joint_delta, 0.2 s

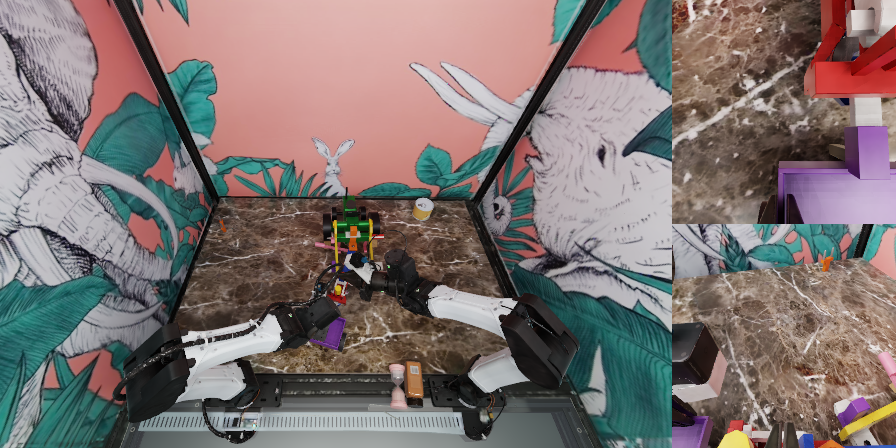R joints 42 87 42 21 -27 -13, 269 36 161, 31 88 -36, 95 -33 3, 1. L joints -59 69 35 -31 -20 -37, 182 115 60, 48 -15 -86, -30 -95 0, 3. Camera -118 71 880, 63 -2 -77, 0 -100 2

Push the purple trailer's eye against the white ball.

R451555542487440459501 L500500500500500500497
